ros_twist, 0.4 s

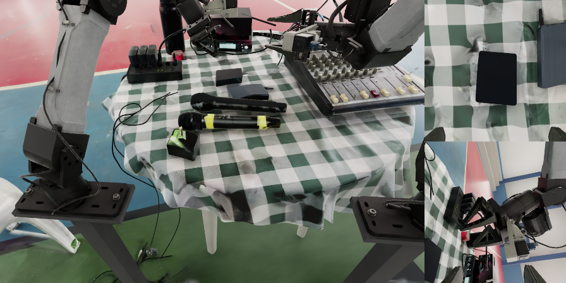R 348 -63 193, 25 97 -1, 19 -4 98, 53. L 460 85 117, 7 -45 -89, -98 -19 2, 89. Camera -252 0 412, 72 11 -68, 10 -99 -5

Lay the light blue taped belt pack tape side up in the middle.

right_twist: {linear: {x: -0.001, y: 0.000, z: -0.001}, angular: {x: 0.00, y: 0.01, z: 0.00}}
right_gripper: {position: 0.053}
left_twist: {linear: {x: 0.008, y: -0.017, z: -0.072}, angular: {x: 0.00, y: -0.01, z: -0.08}}
left_gripper: {position: 0.090}
